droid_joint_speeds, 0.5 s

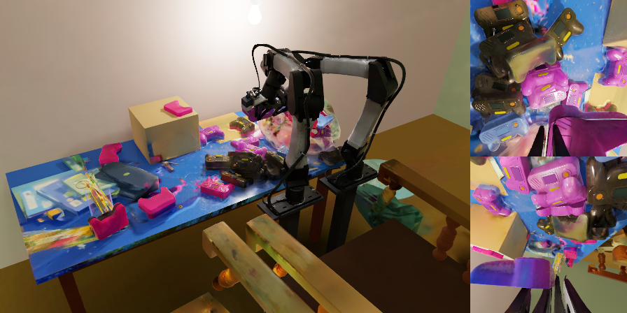R joints 18 78 70 -53 -31 114, 278 48 218, 24 63 -74, -96 4 -27, 31. L joints -16 85 84 -83 -19 -115, 274 117 211, 20 28 -94, 96 14 25, 6. Camera -777 828 864, 72 -42 -55, -50 -86 0

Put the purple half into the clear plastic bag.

[0.05, 0.02, -0.05, 0.10, 0.03, 0.05, 0.66, 0.00, 0.00, 0.00, 0.00, 0.00, 0.00, 1.00]
